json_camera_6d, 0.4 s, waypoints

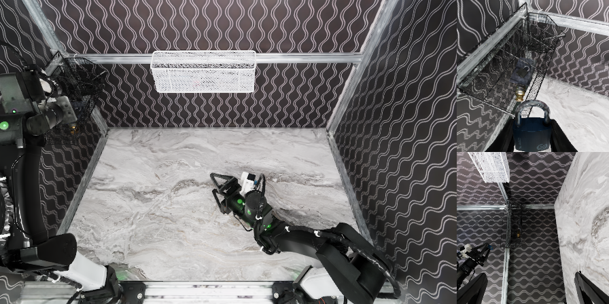R -44 108 790, -72 -52 47, 2 66 75, 92. L -468 -122 667, -33 -31 89, 92 -30 24, 37. Camera 892, 0 -63 -78
{"right": {"position": [-0.044, 0.108, 0.790], "rotation": [0.699, -0.545, 0.464, 0.017, 0.661, 0.751], "gripper": 0.092}, "left": {"position": [-0.468, -0.122, 0.667], "rotation": [-0.189, -0.905, -0.381, 0.924, -0.295, 0.242], "gripper": 0.037}}

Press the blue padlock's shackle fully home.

{"right": {"position": [-0.044, 0.109, 0.790], "rotation": [0.699, -0.545, 0.464, 0.019, 0.662, 0.749], "gripper": 0.094}, "left": {"position": [-0.470, -0.119, 0.675], "rotation": [-0.192, -0.915, -0.356, 0.926, -0.289, 0.243], "gripper": 0.000}}
